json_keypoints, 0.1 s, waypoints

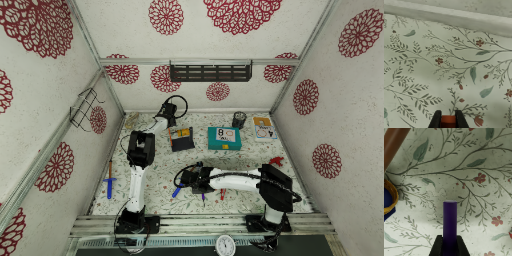R 162 0 57, 28 -3 -96, 8 -100 5, 12. L 584 213 85, 62 17 -77, 23 -97 -3, 14. Camera -127 54 885, 64 -1 -77, -1 -100 0
{"right": {"points": [129.2, 2.7, 172.0, 161.0, 15.5, 55.9, 163.5, -16.5, 57.5]}, "left": {"points": [509.7, 192.8, 177.0, 587.9, 196.8, 84.5, 580.0, 229.6, 85.5]}}

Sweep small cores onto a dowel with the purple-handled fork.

{"right": {"points": [131.0, 4.7, 212.9, 164.6, 17.1, 98.0, 166.0, -2.8, 98.0]}, "left": {"points": [514.9, 196.4, 157.1, 587.9, 198.1, 60.7, 581.0, 227.4, 60.7]}}
